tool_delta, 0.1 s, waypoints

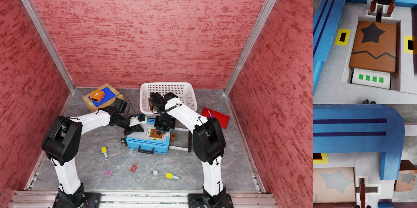R 54 765 450, 1 100 -2, 99 -2 -16, 3. L -70 788 470, 76 65 0, -1 1 -100, 0. Camera 882, 1 77 64, 100 -1 0

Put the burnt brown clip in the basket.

R502499492503503500497 L474509508497492494500
